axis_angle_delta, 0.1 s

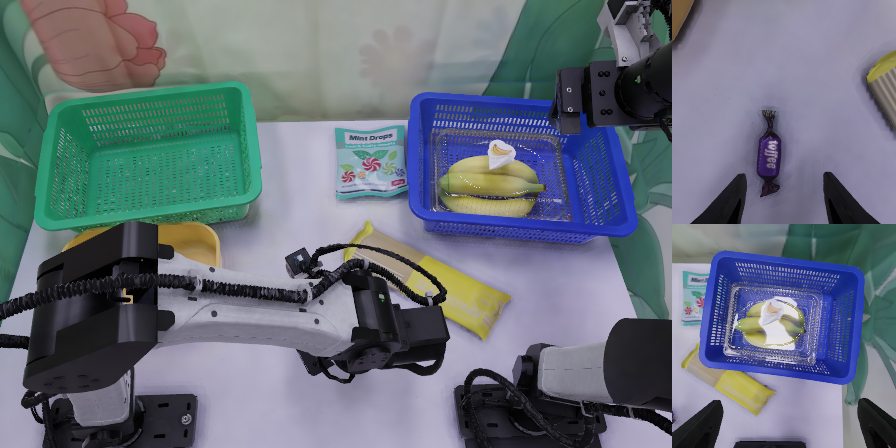R 272 -324 312, 46 0 -89, 1 -100 0, 94. L 113 1 63, 43 20 -88, 47 -88 3, 56. Camera -128 -9 768, 50 -2 -87, -3 -100 0

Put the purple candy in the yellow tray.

left position: -0.1 1.0 -0.8; rotation: 0.99 -0.14 0.00 3.1; gripper: 5.6
